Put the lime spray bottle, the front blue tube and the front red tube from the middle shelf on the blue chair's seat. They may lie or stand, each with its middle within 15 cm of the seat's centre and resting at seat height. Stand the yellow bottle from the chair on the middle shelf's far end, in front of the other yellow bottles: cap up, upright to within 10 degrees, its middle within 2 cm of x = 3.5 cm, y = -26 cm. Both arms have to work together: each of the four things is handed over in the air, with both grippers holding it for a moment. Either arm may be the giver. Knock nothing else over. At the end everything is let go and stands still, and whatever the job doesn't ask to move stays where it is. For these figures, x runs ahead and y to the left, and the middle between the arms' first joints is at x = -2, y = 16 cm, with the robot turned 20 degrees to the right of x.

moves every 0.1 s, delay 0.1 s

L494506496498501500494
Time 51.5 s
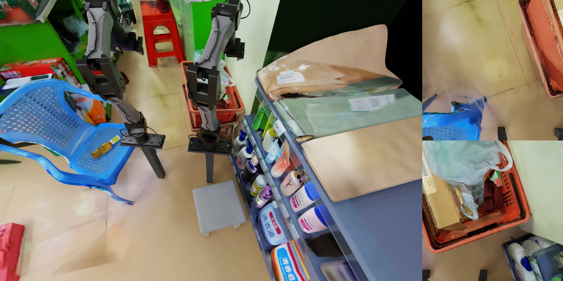C555 R518624443501588547598507484092 L411625455508590544598500483091

L489512492497503501494
L483520487495505501488
L480522483494508501488
L480521480496510501488
L481521478496512501488
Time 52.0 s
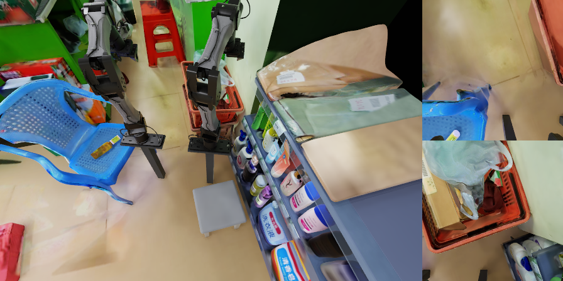C555 R518624443501588547598507484092 L401635449507594533598500481071

L488515482498512500491
L488515483499512500500
L487518481498513499500
L484521479498512499500
L483521479498513500500
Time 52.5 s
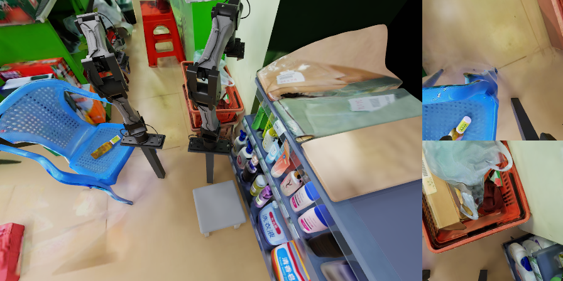C555 R518624443501588547598507484092 L393644442509597524597498474065

L484522480498513500500
L483522479498514500500
L490514486500511500500
L490515486500512499500
L488519484499512499500
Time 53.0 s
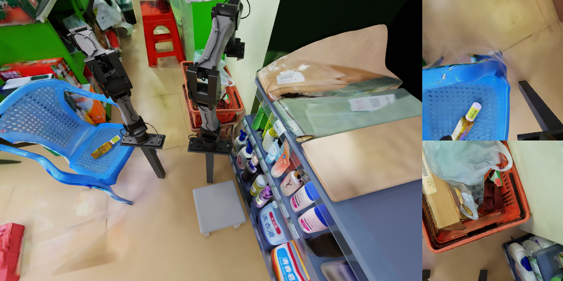C555 R518624443501588547598507484092 L384653433510598517593497464065

L483525478497511499500
L489518485498509498500
L489519485497510498500
L486523482496511499500
L482529475494511498500
